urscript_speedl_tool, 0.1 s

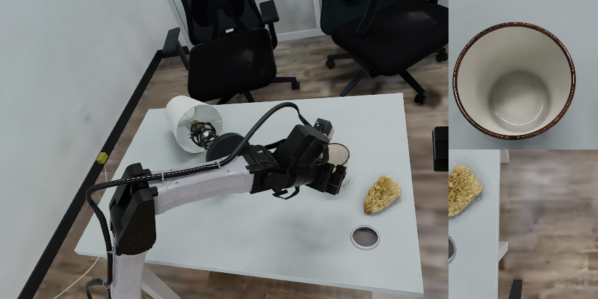R 250 507 363, 9 89 45, 97 2 -23, 92. L 32 687 543, 43 72 55, 78 1 -62, 92. Camera 805, -22 70 68, 96 29 0

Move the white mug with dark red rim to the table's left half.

speedl(in_tool([0.000, 0.000, 0.000, 0.00, 0.00, 0.00]), a=5) # right
rq_move(0) # right
speedl(in_tool([-0.021, -0.013, 0.132, 0.02, -0.04, 0.01]), a=5) # left
rq_move(0) # left
